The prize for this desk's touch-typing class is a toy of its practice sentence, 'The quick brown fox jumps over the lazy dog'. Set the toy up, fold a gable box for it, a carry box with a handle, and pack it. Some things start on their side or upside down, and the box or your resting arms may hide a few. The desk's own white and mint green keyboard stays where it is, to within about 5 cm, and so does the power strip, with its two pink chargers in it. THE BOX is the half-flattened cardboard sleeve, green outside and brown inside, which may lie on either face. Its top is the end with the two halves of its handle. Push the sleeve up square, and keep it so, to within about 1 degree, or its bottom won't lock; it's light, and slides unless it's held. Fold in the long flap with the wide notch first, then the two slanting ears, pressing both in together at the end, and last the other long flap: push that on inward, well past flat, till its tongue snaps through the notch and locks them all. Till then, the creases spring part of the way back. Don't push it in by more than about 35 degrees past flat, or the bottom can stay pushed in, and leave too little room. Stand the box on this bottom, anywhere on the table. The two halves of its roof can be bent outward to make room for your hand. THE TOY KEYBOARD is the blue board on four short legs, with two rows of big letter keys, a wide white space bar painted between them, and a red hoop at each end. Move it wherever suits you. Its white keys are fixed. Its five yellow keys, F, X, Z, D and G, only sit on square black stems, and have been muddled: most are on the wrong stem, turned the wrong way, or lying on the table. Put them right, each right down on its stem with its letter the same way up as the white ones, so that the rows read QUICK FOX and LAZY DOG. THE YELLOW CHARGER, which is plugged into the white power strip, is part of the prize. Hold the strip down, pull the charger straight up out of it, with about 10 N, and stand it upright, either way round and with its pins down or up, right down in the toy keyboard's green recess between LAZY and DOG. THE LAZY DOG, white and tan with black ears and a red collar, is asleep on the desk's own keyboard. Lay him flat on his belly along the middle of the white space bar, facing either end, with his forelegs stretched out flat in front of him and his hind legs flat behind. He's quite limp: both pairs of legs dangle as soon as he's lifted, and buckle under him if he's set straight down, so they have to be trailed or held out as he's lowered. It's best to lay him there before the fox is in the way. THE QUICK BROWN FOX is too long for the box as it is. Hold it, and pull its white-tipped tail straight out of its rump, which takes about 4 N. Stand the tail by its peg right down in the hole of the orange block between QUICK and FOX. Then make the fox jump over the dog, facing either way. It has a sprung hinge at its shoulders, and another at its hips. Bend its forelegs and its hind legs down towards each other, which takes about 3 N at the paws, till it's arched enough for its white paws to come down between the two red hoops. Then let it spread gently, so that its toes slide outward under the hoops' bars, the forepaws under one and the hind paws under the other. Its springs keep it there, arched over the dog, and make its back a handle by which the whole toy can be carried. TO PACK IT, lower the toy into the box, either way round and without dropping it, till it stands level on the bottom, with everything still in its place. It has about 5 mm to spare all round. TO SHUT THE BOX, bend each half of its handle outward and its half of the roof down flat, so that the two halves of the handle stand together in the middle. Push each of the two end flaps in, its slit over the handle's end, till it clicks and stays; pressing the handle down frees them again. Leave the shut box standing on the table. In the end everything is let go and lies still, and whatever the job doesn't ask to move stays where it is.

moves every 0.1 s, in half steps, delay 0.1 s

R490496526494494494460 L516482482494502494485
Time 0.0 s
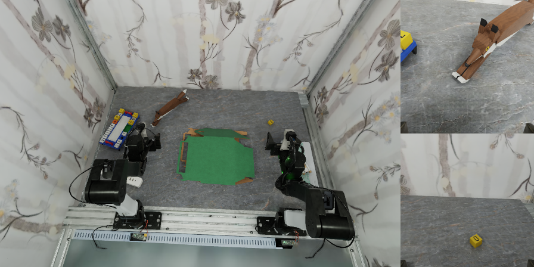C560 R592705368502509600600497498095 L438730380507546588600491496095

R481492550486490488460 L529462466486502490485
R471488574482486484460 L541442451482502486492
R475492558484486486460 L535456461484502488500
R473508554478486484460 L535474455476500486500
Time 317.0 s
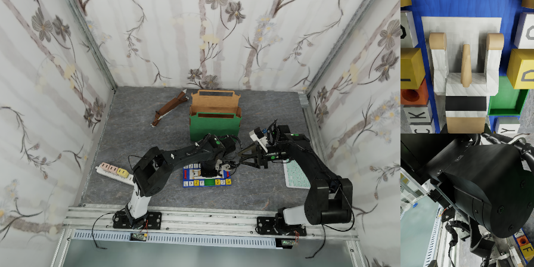C560 R540692333402520494506553585046 L508732331489599496505497400025

R504492492490504508500 L494494508
R504492492488504508500 L494494508
R504492492490504508500 L494494508
R504492492490504508500 L494494508
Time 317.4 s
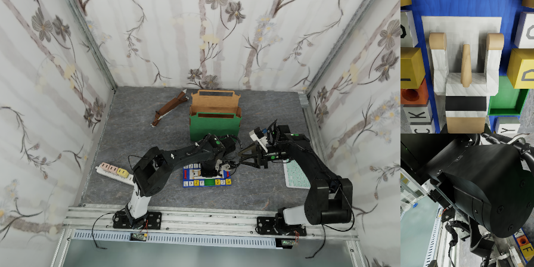C560 R540692333402520494506553585046 L508732331489599496505497400025

R504492492490502508500 L496494506502500500514
R504492490490502508500 L498494504502500500512
R504492490490502508500 L498494504502500500510
R504492492490504508500 L510494506504500494500
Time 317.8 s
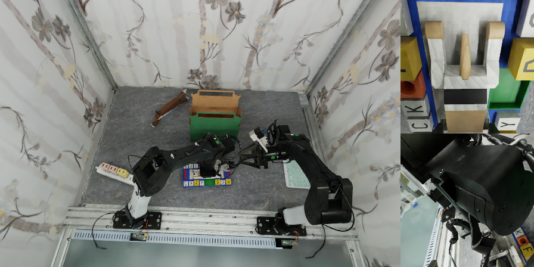C560 R540692333402520494506553585046 L505731330486599495505496400036

R504492492490504508500 L518468508504500492500
R504492494488504508500 L520440510506500490500
R504492492490504508500 L524414512506500488500
R504492492490504508500 L528400516508500486500
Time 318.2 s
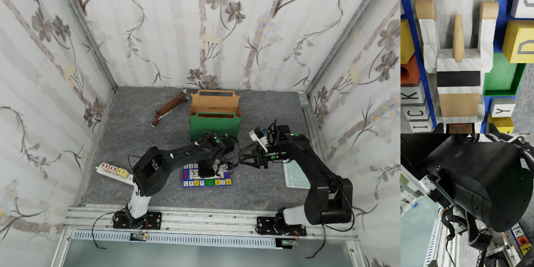C560 R540692333402520494506553585046 L504728330483598493506494400036

R504492492490504508500 L522422512508500486500
R504492490490502508500 L518448508506502488500
R504492490490502508500 L492450510506488490508
R504492490490502508500 L478432516508474486508
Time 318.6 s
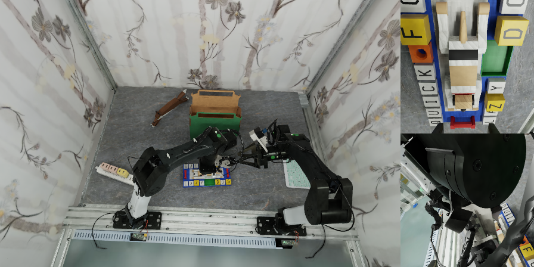C560 R540692333402520495506553585046 L504720330482598493506494400037

R504492492490504508500 L480428522512472484505
R504492492490504508500 L472416522514464480500
R504492492490504508500 L466414523516458482500
R504492492490502508500 L480430518514466482500
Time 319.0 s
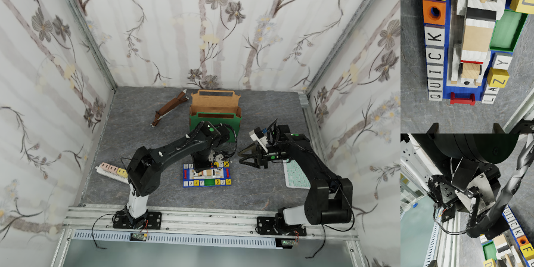C560 R540692333402520495506553585046 L497715332481598491520494402043

R504492490490502508500 L476434520514462484500
R504492490490502508500 L472436520514460484500
R504492492490504508500 L460432523514452482500
R504492494488504508500 L452430523516448482500
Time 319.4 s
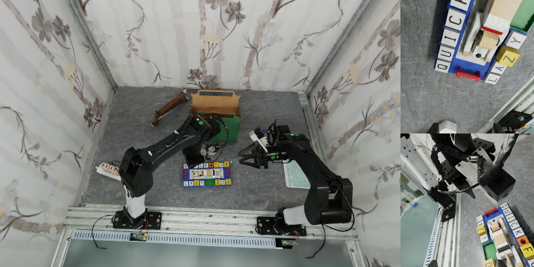C560 R540692333402520494506553585046 L488709334482598488539496408043

R504492494488504508500 L454434517518448480500
R504492492490504508500 L456442509518448480500
R504492492490504508500 L454452503520450478500
R504492492490504508500 L454456503522450478500
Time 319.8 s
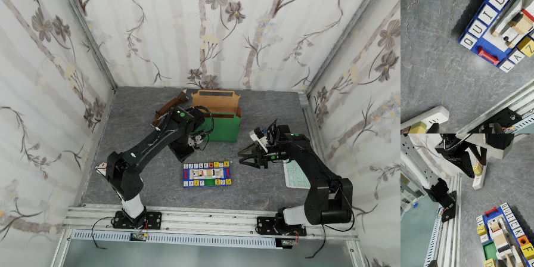C560 R540692333402520494506553585046 L478702337488599490562500421043

R504492492490502508500 L456460505522450478500
R504492492490502508500 L462462513522450478500
R504492492490502508500 L462466515520448480500
R504492492490504508500 L462468515518448482500
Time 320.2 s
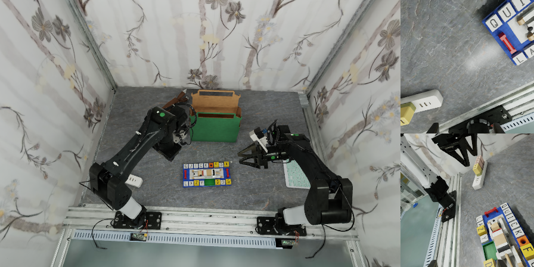C560 R540692333402520494506553585046 L467698336493599493580501440043

R504492494490504508500 L462472513516448484500
R504492494490504508500 L462474509516448486500
R504492492490504508500 L462476507516448486500
R504492492490504508500 L460478505516448486500
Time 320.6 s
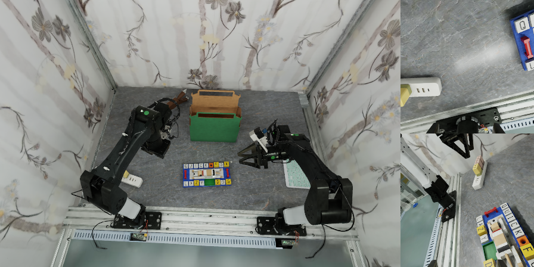C560 R540692333402520494506553585046 L457696337496600493593501463043

R504492492490504508500 L460480505516448488500
R504492492490502508500 L460482503514448488500
R504492490490502508500 L462484503514448490500
R504492490490502508500 L462488503514448490500
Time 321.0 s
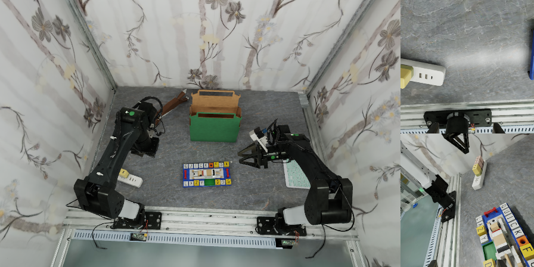C560 R540692333402520494506553585046 L448696336499600493600500490043

R504492492490504508500 L464490501516450490500
R504492492490504508500 L464492503516450492500
R504492492490504508500 L466492505516450492500
R504492492490504508500 L466494509514450494500
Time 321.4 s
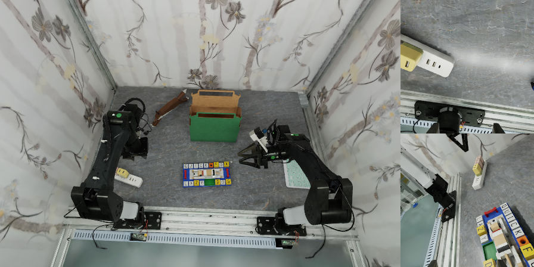C560 R540692333402520494506553585046 L439697333501600492599500517043

R504492492490502508500 L466498511510450494500
R504492492490502508500 L468500508506450496500
R504492490490502508500 L468504508504450496500
R504492492488504508500 L468508506500450496500
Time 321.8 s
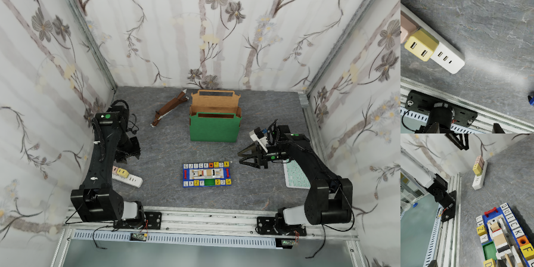C560 R540692333402520494506553585046 L432698332504599490591501542043

R504492494488504508500 L466514505502450496500
R504492494488504508500 L466518503506450496500
R504492494490504508500 L466522503510448498500
R504492494490504508500 L466522511516448500500
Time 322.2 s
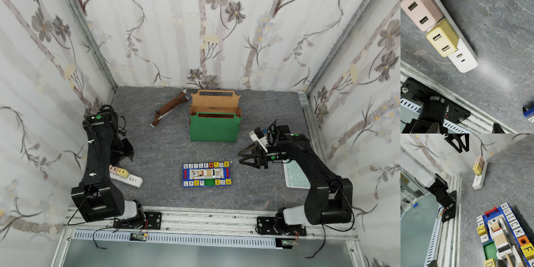C560 R540692333402520494506553584046 L426702329508598484577504564043

R504492494490504508500 L464522521520448504500
R504492492490504508500 L462522527524448506500
R504492492490502508500 L460528531526450508500
R504492492490502508500 L463532533526454508500
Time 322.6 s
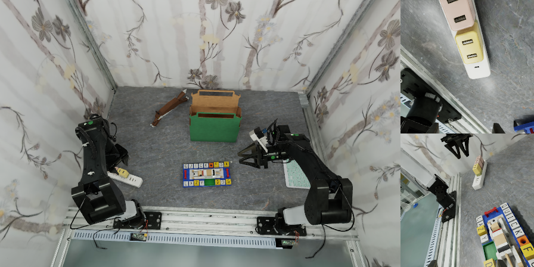C560 R540692333402520494506553584046 L420708326512598483557507582043

R504492492490502508500 L469528536526462508500
R504492494490504508500 L475522542526472508500
R504492494490504508500 L481518544526480510500
R504492494490504508500 L483516542524486508500
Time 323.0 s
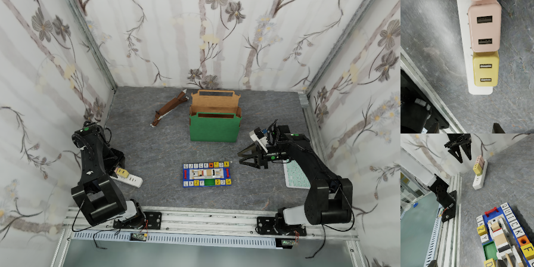C560 R540692333402520494506553585046 L416714325514598485541508591043

R504492494490504508500 L485514538524488508500
R504492492490504508500 L485512538524488508500
R504492492490504508500 L485510536522490508500
R504492492490502508500 L485508538522490508500
